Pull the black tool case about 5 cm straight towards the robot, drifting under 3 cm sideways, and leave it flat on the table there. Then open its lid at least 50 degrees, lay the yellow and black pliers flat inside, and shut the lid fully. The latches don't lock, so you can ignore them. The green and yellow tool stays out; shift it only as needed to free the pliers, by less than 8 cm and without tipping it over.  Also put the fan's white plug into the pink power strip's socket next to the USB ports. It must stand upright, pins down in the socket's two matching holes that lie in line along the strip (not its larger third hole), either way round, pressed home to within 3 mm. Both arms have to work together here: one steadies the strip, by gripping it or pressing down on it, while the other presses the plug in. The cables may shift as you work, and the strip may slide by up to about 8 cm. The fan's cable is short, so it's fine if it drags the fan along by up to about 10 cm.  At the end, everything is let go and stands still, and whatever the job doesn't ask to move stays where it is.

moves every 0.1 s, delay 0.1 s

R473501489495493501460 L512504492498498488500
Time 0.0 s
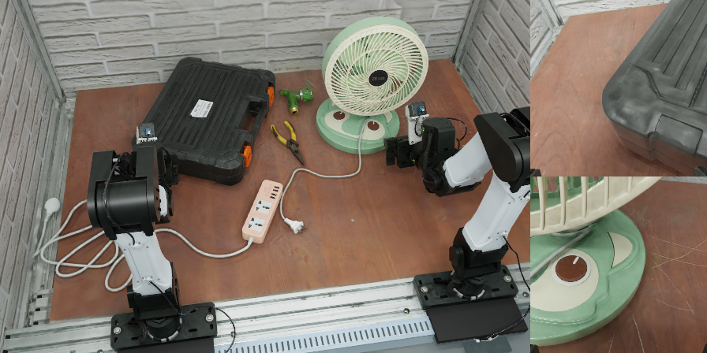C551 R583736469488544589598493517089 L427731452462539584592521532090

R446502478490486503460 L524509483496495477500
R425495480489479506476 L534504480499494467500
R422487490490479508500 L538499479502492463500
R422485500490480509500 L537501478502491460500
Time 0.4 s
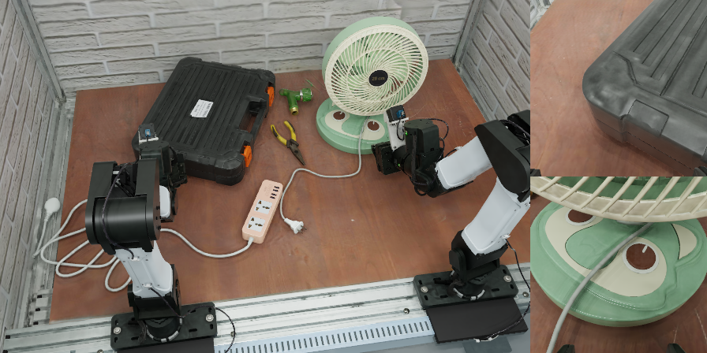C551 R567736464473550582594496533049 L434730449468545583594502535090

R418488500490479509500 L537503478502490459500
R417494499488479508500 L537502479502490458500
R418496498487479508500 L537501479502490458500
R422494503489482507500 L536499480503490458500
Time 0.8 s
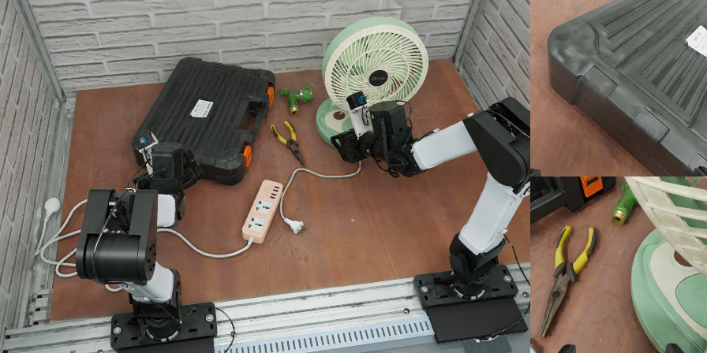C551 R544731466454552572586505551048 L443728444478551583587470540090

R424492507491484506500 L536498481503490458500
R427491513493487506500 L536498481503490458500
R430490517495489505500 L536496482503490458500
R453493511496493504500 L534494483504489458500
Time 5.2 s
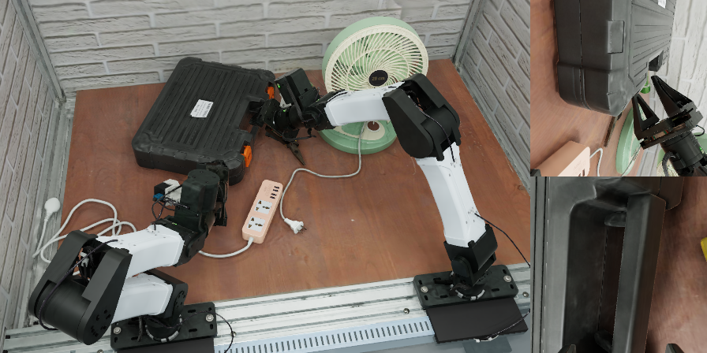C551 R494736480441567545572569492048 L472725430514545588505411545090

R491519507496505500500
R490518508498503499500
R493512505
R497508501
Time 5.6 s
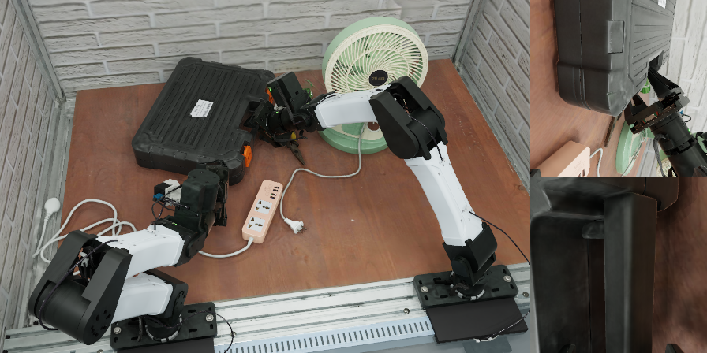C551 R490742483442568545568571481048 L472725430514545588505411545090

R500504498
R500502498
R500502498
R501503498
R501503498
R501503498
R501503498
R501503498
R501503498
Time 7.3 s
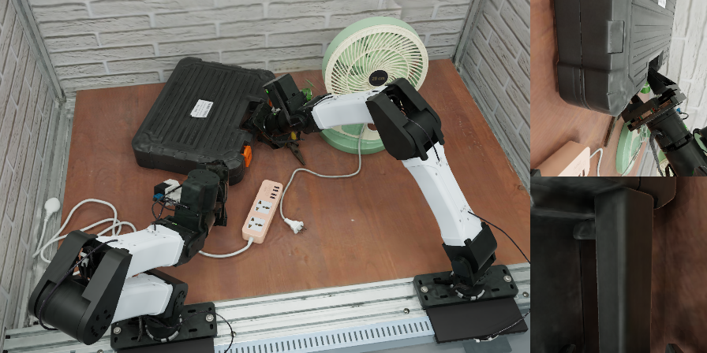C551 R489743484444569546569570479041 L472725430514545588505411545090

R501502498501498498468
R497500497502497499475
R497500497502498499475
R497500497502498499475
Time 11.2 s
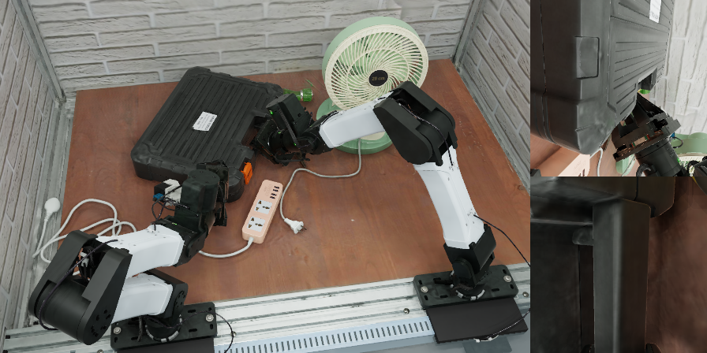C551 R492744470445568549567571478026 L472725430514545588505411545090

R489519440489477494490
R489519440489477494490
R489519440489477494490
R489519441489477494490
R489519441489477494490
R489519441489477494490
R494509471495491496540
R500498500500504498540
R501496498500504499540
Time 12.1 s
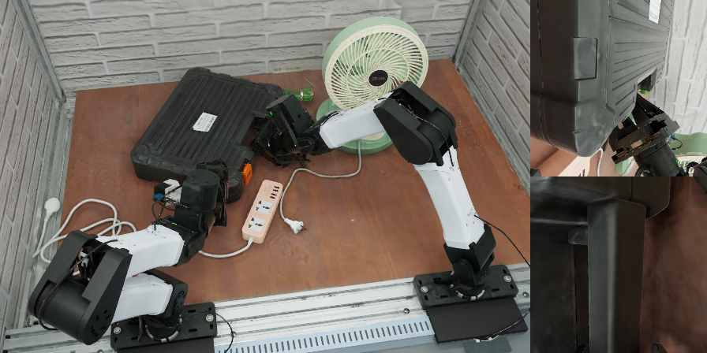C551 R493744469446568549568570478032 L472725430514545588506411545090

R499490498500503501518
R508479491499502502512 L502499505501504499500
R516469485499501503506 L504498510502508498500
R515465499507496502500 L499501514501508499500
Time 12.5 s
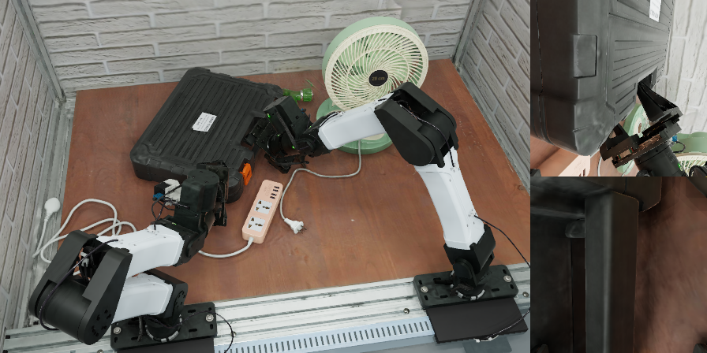C551 R494744467449570550570567477079 L472726431515546588506411545090

R512461520516493501500 L496501516501507500500
R507469542524488498500 L500497512502506500500
R509478554528485495500 L504491509504505499500
R508485556528484493500 L508487507505504498500
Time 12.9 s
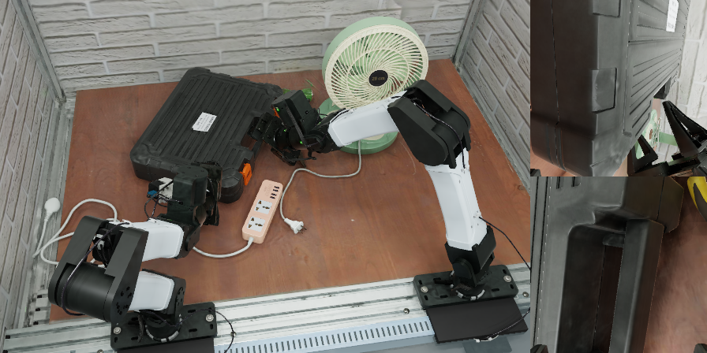C551 R497737470447564555573568492079 L469730433517549585509413549090

R503492553527484491500 L506487507505503498500
R493493536519487494500 L504488507504502498500
R486490524512491497500 L504489506503501498500
R486487513507495501500 L503490506503501499500
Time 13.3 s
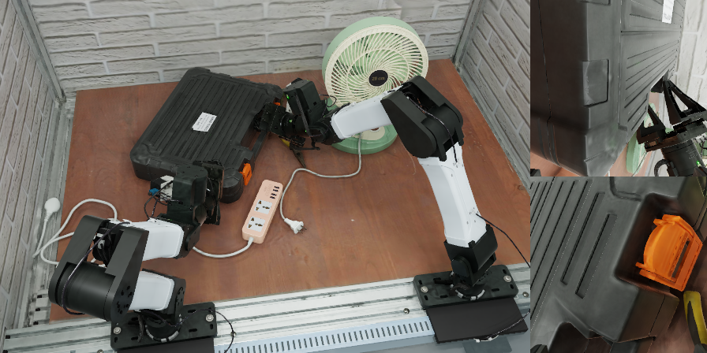C551 R500738484447558561580559513079 L470729433519548585510412547090

R490487508504497502500 L502490507503500499500
R491488506503498504500 L503490506503501499500
R491488506503498505500 L503490506503501498500
R491488506502498505500 L503490506503501498500
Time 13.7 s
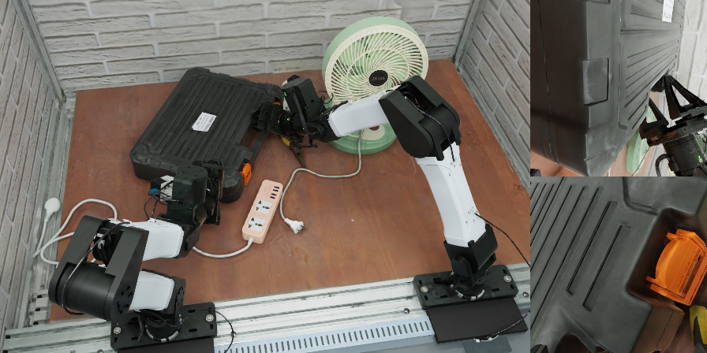C551 R499738486447558561581556517079 L470729433519548585510412547090

R491488506502498505500 L502490507503500498500
R491488506502498505500 L502490507503500498500
R491488506503498505500 L502490507503500498500
R491488506503498505500 L502490507503500499500
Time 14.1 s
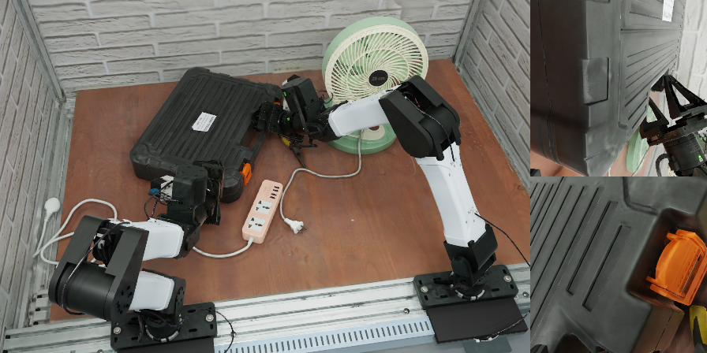C551 R499738486447559561581556517079 L470729433519548585510412547090

R491488506503498505500 L502490507503500499500
R491488506502498506500 L502490507503500498500
R491488506502498506500 L503490506503501498500
R491488506502498506500 L503490506503501498500
R491488506502498506500 L502490506503500498500
R491488506502498506500 L502490507503500499500
R491488506502498506500 L502490507503500499500
R491488506502498506500 L502490507503500498500
R491488506502498505500 L503490506503501498500
R491488506503498505500 L503490506503501498500
R491488506503499506500 L502490507503500498500
R491488505503499506500 L502490507503500499500
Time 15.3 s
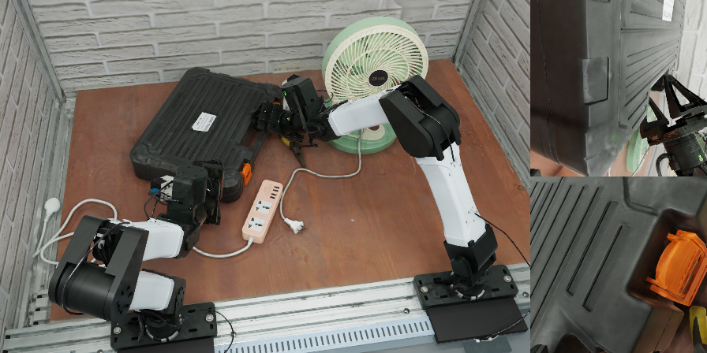C551 R499738486447559561581555517079 L470729433520548585510412547090

R491488506503499506500 L502490507503500499500
R491488506503499506500 L502490507503500498500
R491488506503499506500 L503490507503500498500
R491488506503499506500 L503490507503501498500
R494485503503499506510 L503489506503500498500
R498482500503499506510 L503489507503501498500
R494481501503499506506 L502489507503500498500
R489480501503498507500 L503489507503500498500
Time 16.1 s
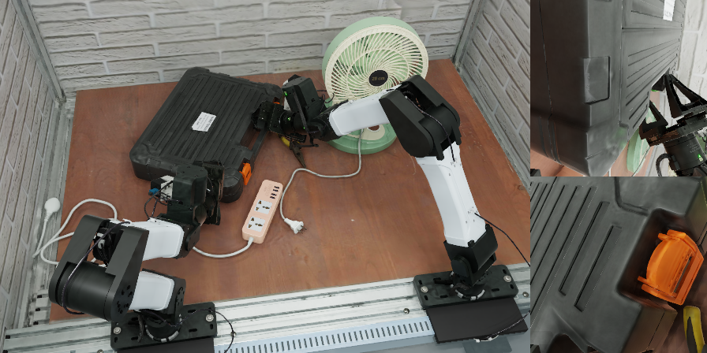C551 R500739486448559561582555517088 L470729433519549585510413547090

R486480502503498506500 L502489507503500498500
R484481503503498506500 L502489507503500498500
R483482504503498506500 L503489507503500498500
R483483504503498507500 L502489507503500498500
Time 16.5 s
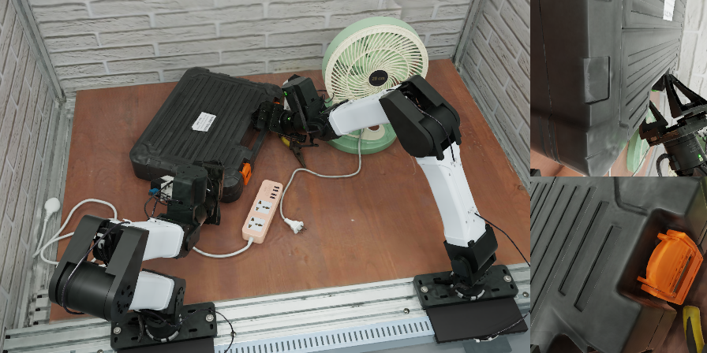C551 R500739486448560561582555516088 L470729433519549585510413547090

R482483504504498507500 L502489507503500498500
R483483503504498507500 L503489506503501498500
R483483503504498507500 L503489507503500498500
R483483503504498507500 L502489507503500498500
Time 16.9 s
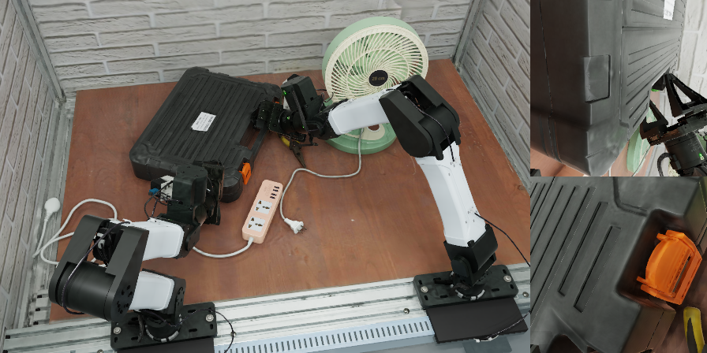C551 R500739487448560561582554516088 L470729433520549585510413547090

R483483503504498508500 L502489507503500498500
R483483503504498507500 L503489506503500498500
R483483503504498508500 L502489507503500498500
R483483503504498508500 L502489506503500498500
R483483503504498507500 L503489507503501498500
R483483503504498507500 L503489507503500498500
R483483503504498508500 L502489507503500498500
R484483503504498508500 L502489507503500498500
R483483503504498508500 L503489506503500498500
R483483503504498508500 L502489507503500498500
R483483503504498508500 L502489507503500498500
R483483503504498507500 L503489506503501498500
R483483503504498508500 L503489507503500498500
R483483503504498508500 L502489507503500498500
R483483503504498508500 L502489507503500498500
R484483503504498508500 L503489507503500498500
R483483503504498508500 L502489507503500498500
R483483503504498507500 L503489507503500498500
R484484503504498507500 L503489507503501498500
R484483503504498508500 L503489506503501498500
R484483503504498508500 L503489506503500498500
R494487497504498508500 L502489507503500498500
R505491492504498508500 L502489507503500498500
R504481491504498507500 L503489506503500498500
R502468491502498506500 L502489507503500498500
R493457501503499506500 L502489507503500498500
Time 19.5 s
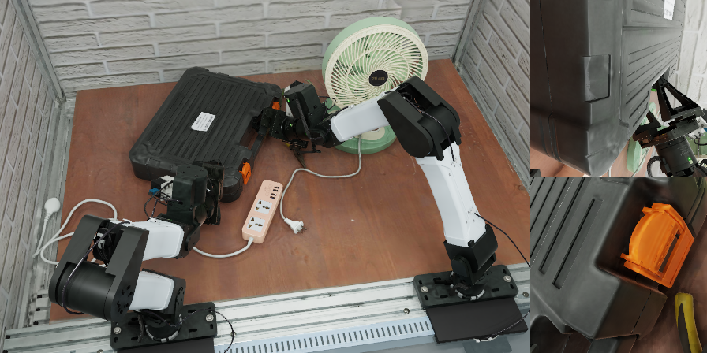C551 R501741484446559561581556518088 L470729433520549585510413547090

R488461505503499505500 L503489506503501498500
R486475508501500503500 L503489507503500498500
R487488510 L502489507503500498500
R493505507 L502489507503500498500
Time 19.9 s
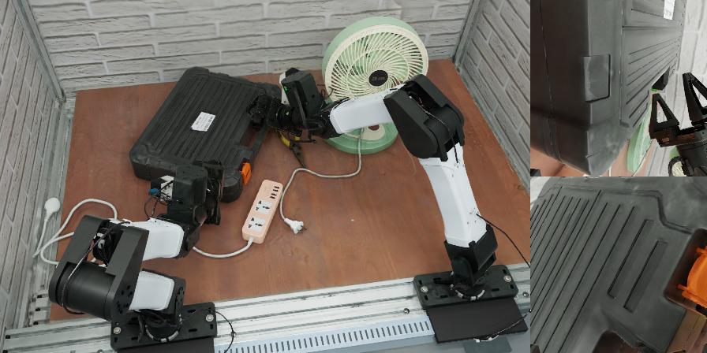C551 R497732486443554562578558521088 L470729433520549585510413547090

R498520504497501499500 L503489507503500498500
R502521500496501499500 L502489507503500498500
R502511500 L502489507503500498500
L503489506503501498500
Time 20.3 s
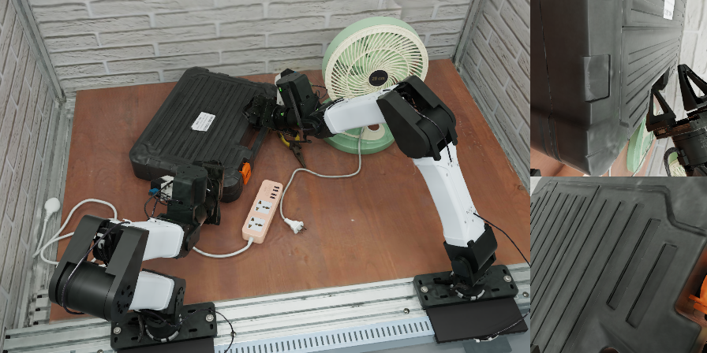C551 R494734487443555562579558521088 L470729433520549585510413547090

R501498501 L503489507503500498500
R501498501 L502489507503500498500
R501498501 L502489507503500498500
R502498501 L502489506503500498500
R502498501 L502489507503500498500
R502498501 L502489507503500498500
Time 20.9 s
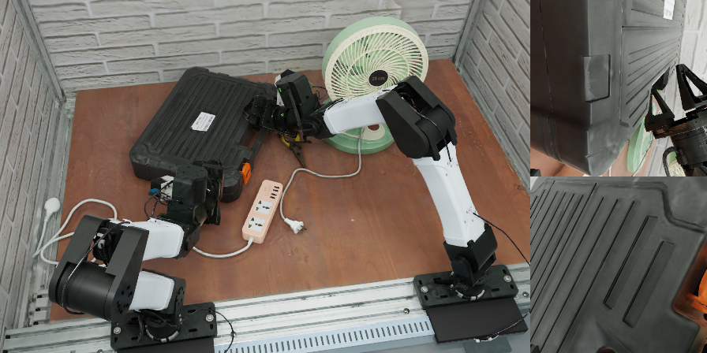C551 R494735487443555562579558521088 L470729433520549585510413547090

R502498501 L502489507503500498500
R502498501 L502489507503500498500
R502498501 L502489507503500498500
R502498501 L502491506503500499500
R502498501 L501494504
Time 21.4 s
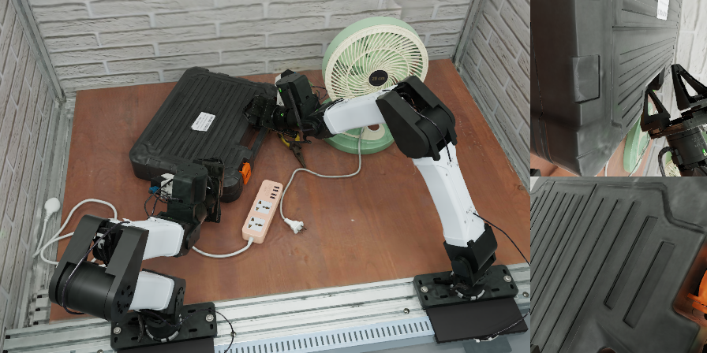C551 R494735488443555562579558520088 L470728434520547586510412547090

R502498501 L501497502
R502498501 L501498501
L501498501
L501498501
L501498501
L501498501
L501498501
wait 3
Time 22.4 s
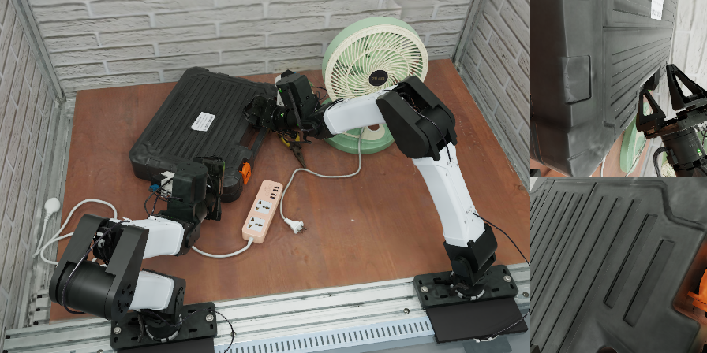C551 R494735487443555561578559520088 L470727435520546586509411545090

R500498500
R500497500
R495498500500499500500
R491499500
R488500498499497501500
R486501496499496502500
R480495495500494504500
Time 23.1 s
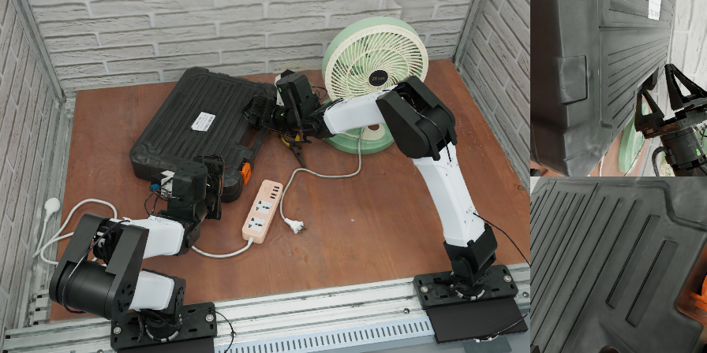C551 R494734487443554561578559520088 L470726435520546587509411545090

R475488494502493506500
R476488494502493506500
R476488494502493506500
R476488494502493506500
R476488494502493506500
R476488494502493506500
R477489494502493506500
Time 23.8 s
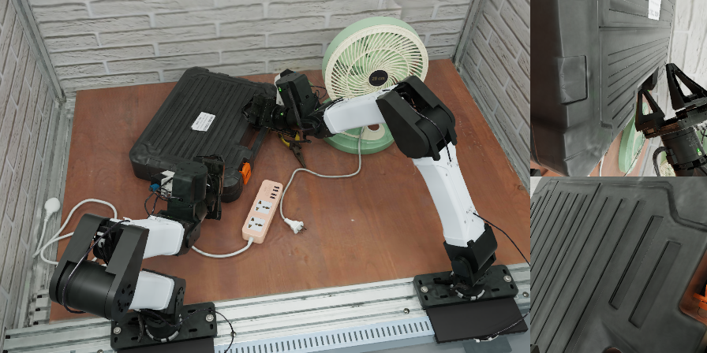C551 R494734487443555561578559520089 L470726435520546587509411545090

R477489494502493506500
R477489494502493506500
R478489494503493506500
R478489494503493507500
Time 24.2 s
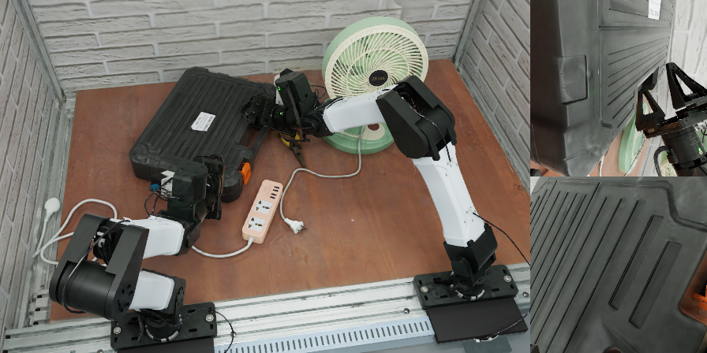C551 R494734487443555561578559520089 L470726435520546587509411545090

R478489494503493507500
R472468496507492511500
R467446499511492515500
R464433499513491516500
R462420499515490518500
R463418498514490517500
R465418496513490516500
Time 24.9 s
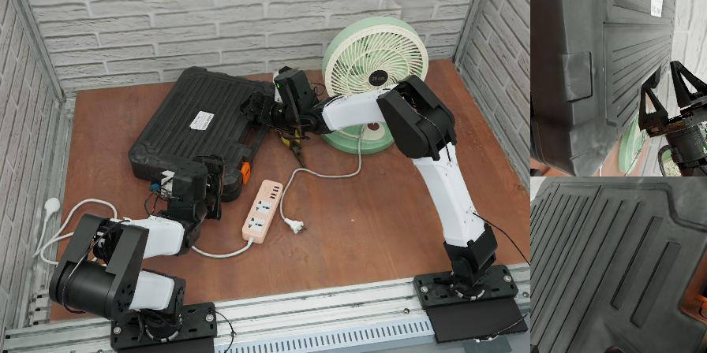C551 R493732488442555560578560520089 L470726435520546587509411545090

R468419494512491515500
R470421492511491514500
R471421491510491513500
R471420491510491513500
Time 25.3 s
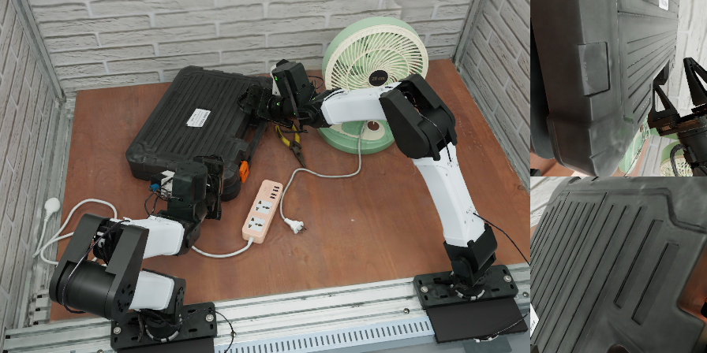C551 R491728489441554560577560521089 L470726435520546587509411545090

R471422490510491513500
R471425490509492513500
R472429489509492512500
R473433489508492512500
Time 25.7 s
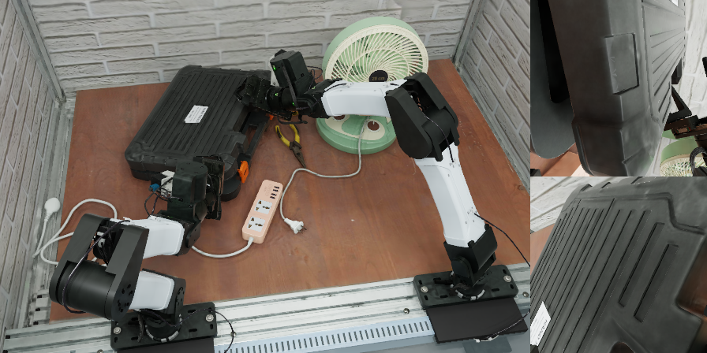C551 R490721489441555559577560521089 L470726435520546587509411545090

R474439489508492512500
R475444489508492511500
R476449488508492511500
R477452488508492511500
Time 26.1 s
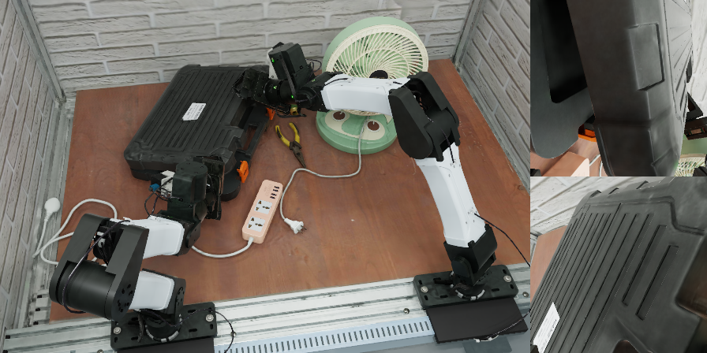C551 R489717489441554559577560521089 L470726435520546587509411545090

R477453488508492511500
R477453488508493511500
R477453488508493511500
R477453488508492511500
R477453488508492511481 L497494502500499499500
R477453488508492511481 L495487504501498499500
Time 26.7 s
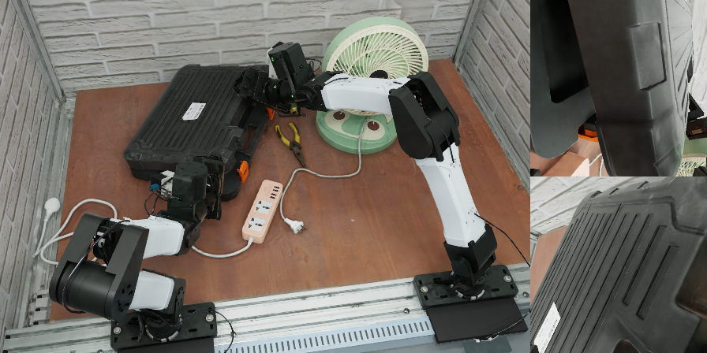C551 R489716489441555559577560521086 L470726435520546587509411545090

R476453488508492512489 L497484509
R474454487508491512500 L499485512502499499500
R474455486508491512500 L502493517
R474455486508491512500 L503500521500499500500
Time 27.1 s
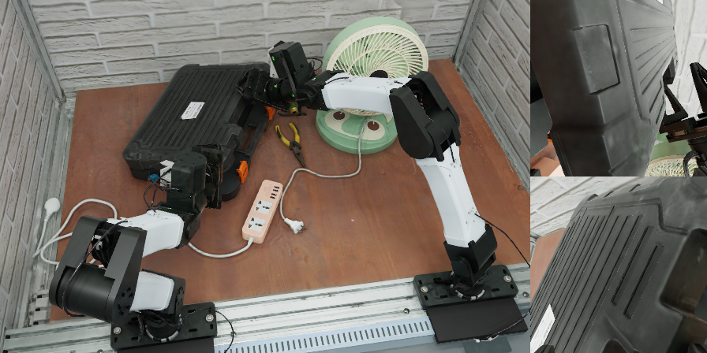C551 R490716490442554560577560521072 L470721439519542588507409542090

R474455486508491512500 L504498522
R474455486508491512500 L504491522503500499500
R474455486508491512500 L496483518505500499500
R474455487508491512500 L489479514505500499500
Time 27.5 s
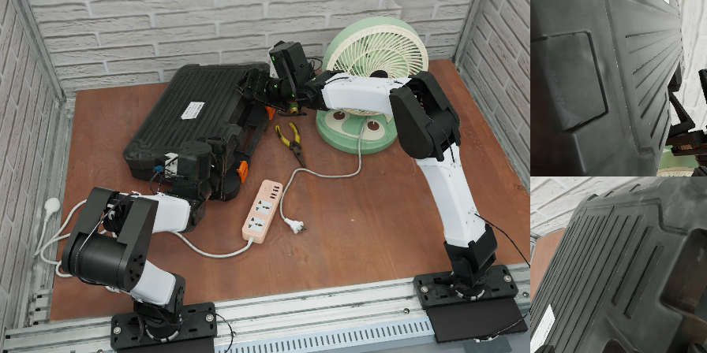C551 R490716490442554560577560521072 L472721445519544588507410544090

R494468489504495506500 L486476508505500499500
R515482492499499500500 L486468506506500500500
R531489478500499499500 L481456507509498501500
R549503466500501495500 L476447508511497502500
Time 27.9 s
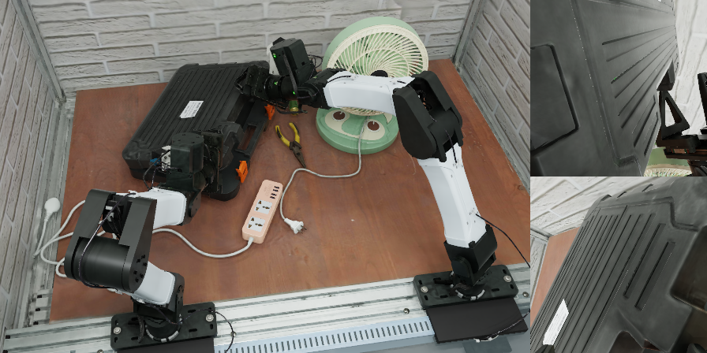C551 R489711488437552558574563524072 L470718447524544587505410544090

R558524462504503483500 L468438510513497502500
R555531468511504473500 L462434512514496503500
R551535472516504465500 L456433514515496503500
R553540471519504460500 L452434515516495504500
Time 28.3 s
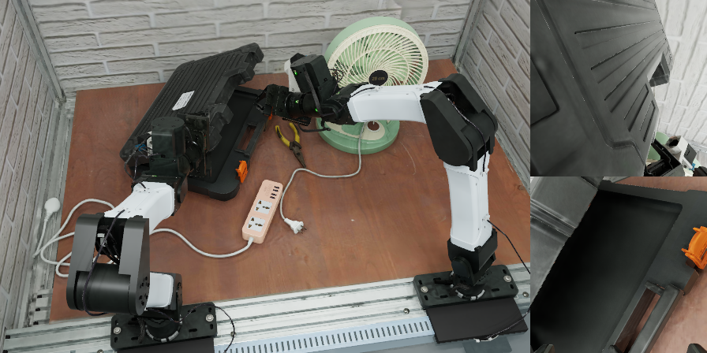C551 R501716473442557558580553528072 L464704448526538589501408540090

R556542474518505461500 L451441516514496505500
R558542478518506464500 L454449515512497506500
R555541483516507470500 L463461512508498506500
R552541485514507474500 L473474509505500506500
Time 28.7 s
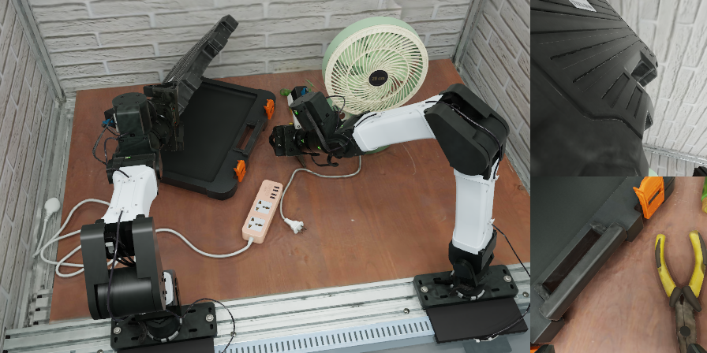C551 R510728462458564564590524535072 L451689452523529593498405531090

R540525495511507482500 L486486505503501505500
R529510503509507488500 L493491502503501504500
R521500509507507492500 L497494501503501504500
R520501507505506493500 L496494501503500504500
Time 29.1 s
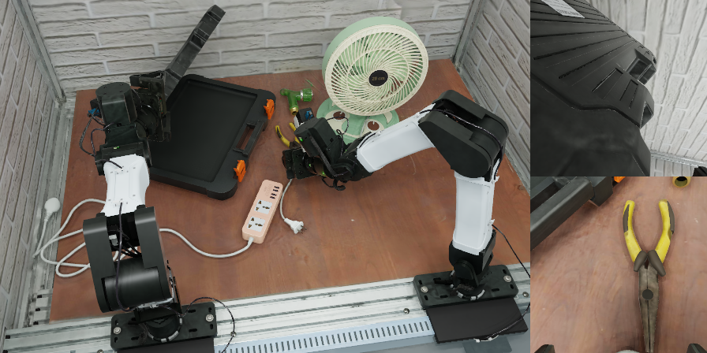C551 R518738457468564570593507536072 L445684455522528594500404528090

R521505504503505492500 L496494501503500503500
R521506503502505492500 L496494501503499503500
R521508502501505492500 L496494501502499503500
R522508502501505492500 L496494501502499503500
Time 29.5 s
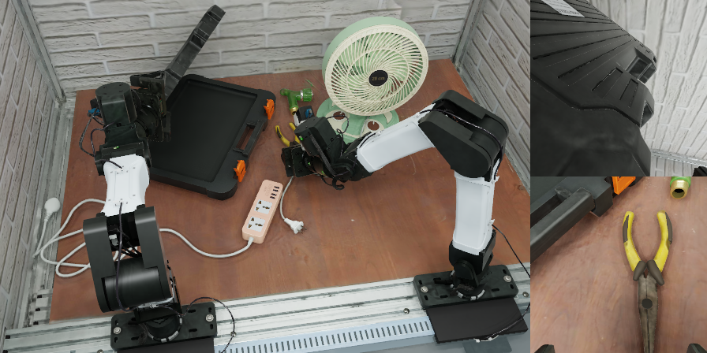C551 R518737458468562572593506536072 L445684455522528594500404528090

R522508502501505492500 L496494501502499503500
R522508502501506492500 L496494501503499503500
R522508502501506492500 L496494501503499503500
R522508502501506492500 L496494501503499503500
R522508502501505492500 L496494501503499503500
R522508502501505492500 L496494501503499502500
R522509502501505492500 L496494501503499502500
R522509501501505492500 L496494501503499502500
R522509501501506492500 L496494501503499502500
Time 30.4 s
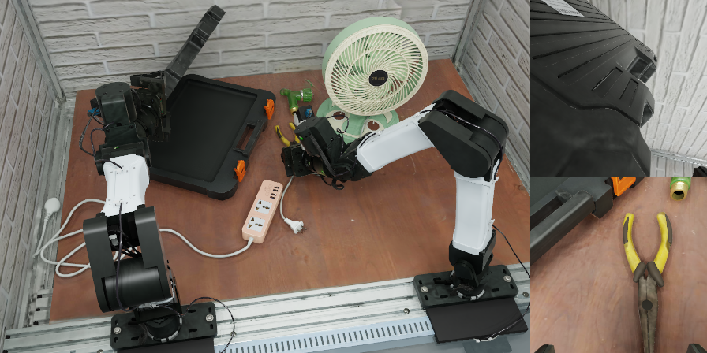C551 R518736458468561572593506536072 L445684455522528593501404528090

R522509501500506491500 L496494501503499502500
R523509501500506491500 L496494501503499502500
R522510501500505491500 L496494501503499502500
R522510501500505491500 L497494501502499502500
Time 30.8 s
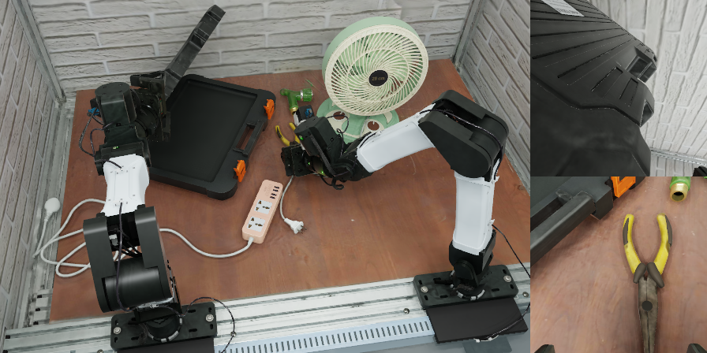C551 R518736458468561572593506536072 L445684455522528593501404528090

R522510501500505491500 L498494501
R522510501500505491500 L498495501
R522510501500505491500 L498495501
R521509501500505492500 L499495501
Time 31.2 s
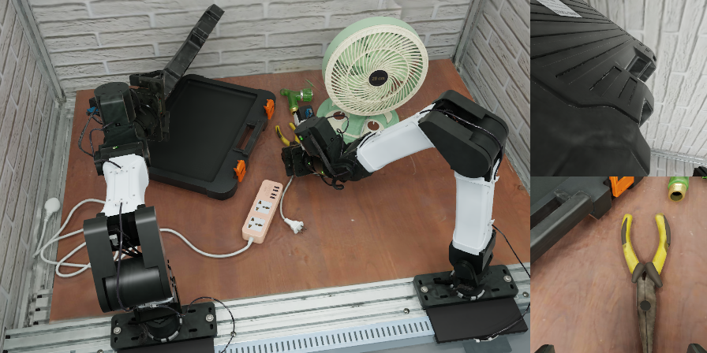C551 R518736458469561573593505535072 L445684455522527594502404527090

R517507500500504494500 L499496501
R510503500500503497500 L499496501
R507500501 L499496501
R505500501 L499496501
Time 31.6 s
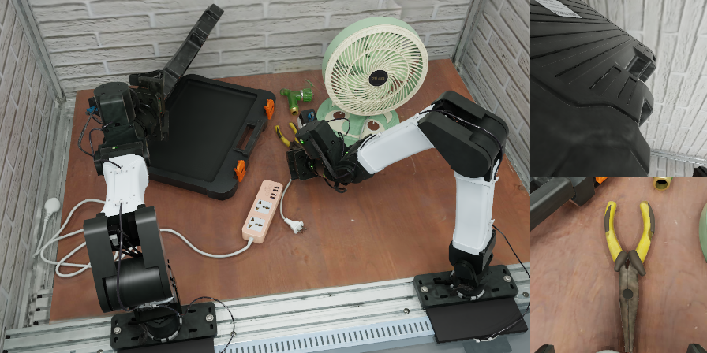C551 R522739458474563573594500533072 L445684455522527594502404527090

R505499501 L499496501
R505500501 L500497501
R505500501 L500497501
R504499501 L500498501
R504499501 L501498500
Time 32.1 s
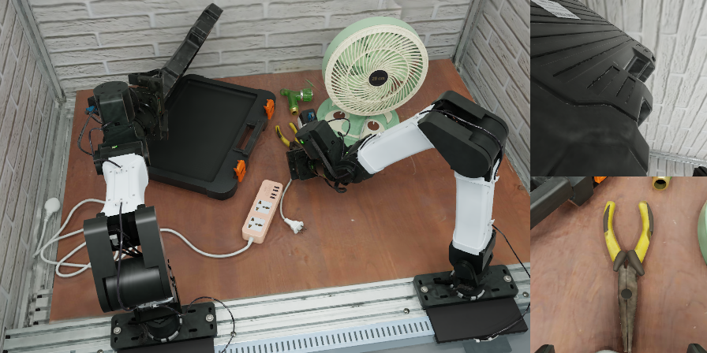C551 R522739458474563573594500533072 L444683455521527594502404527090

R504499501
R504499501
R501506512500502499468
R497513522500502499468
R493520532500501500483
R488524536
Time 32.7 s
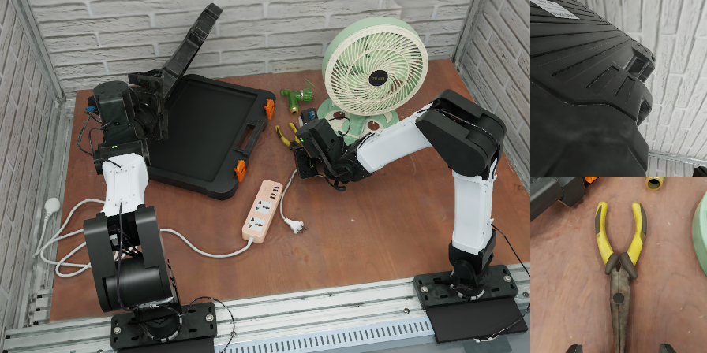C551 R523741461477564573595499531040 L444683455521527594502404527090

R486519529
R485512522502498503500
R485508516502498503500
R486509514501498503500
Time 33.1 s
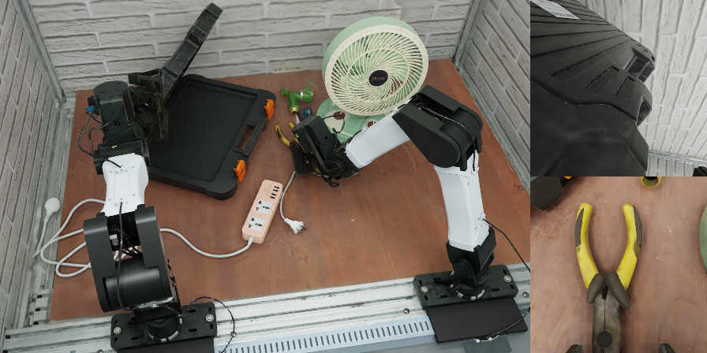C551 R522747468479565573595497530040 L444683455521527594502404527090

R488511514
R490512514
R491509511
R492506508
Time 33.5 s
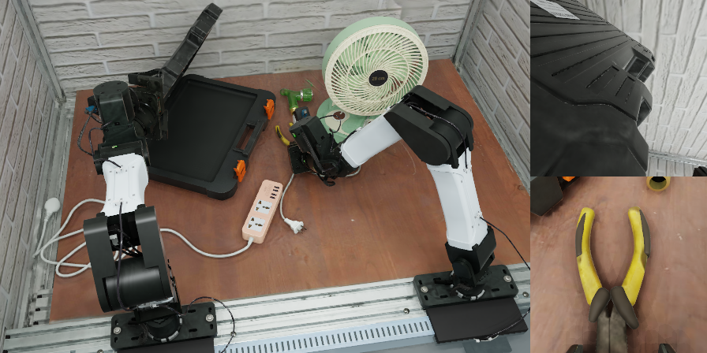C551 R520750471479564574595498530040 L444683455521527594502404527090

R492503506
R492503505
R493503505
R493503505
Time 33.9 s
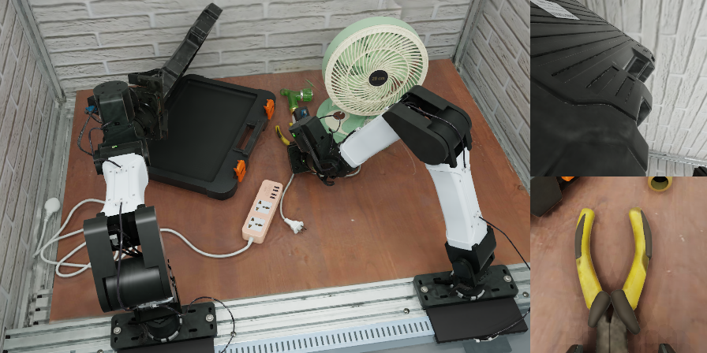C551 R520750472478564574595498530040 L444683455521527594502404527090

R493503505
R493503505
R493503505
R493504505
R493503505
R495503504
R496503503
R496503503
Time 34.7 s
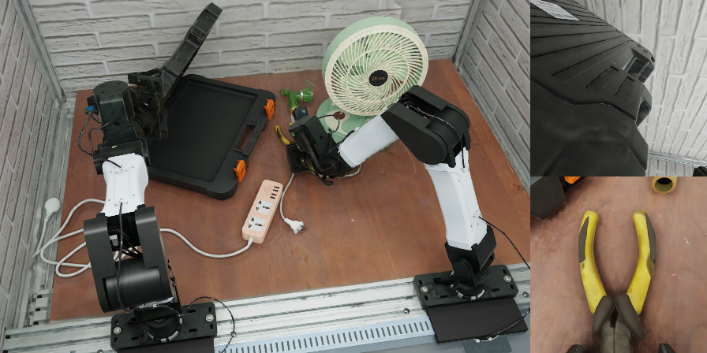C551 R519750472477564574595498531040 L444683455520527594502404527090

R496503503
R496503503
R496503503
R497503502
R498501501
hold
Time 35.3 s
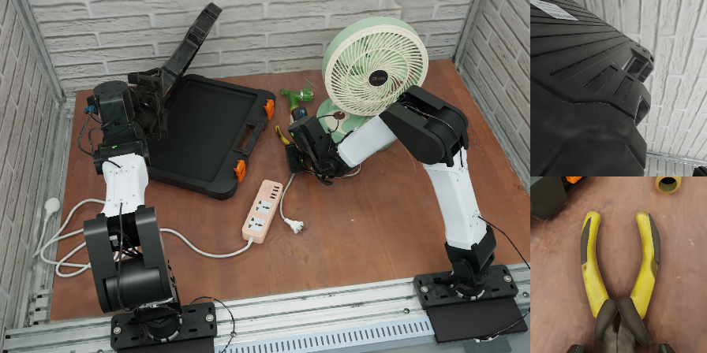C551 R519751473477564574595499531040 L444683455520526594502404526090

hold
R499500501500500500460
R499500501501500500460
R499500501500500500482
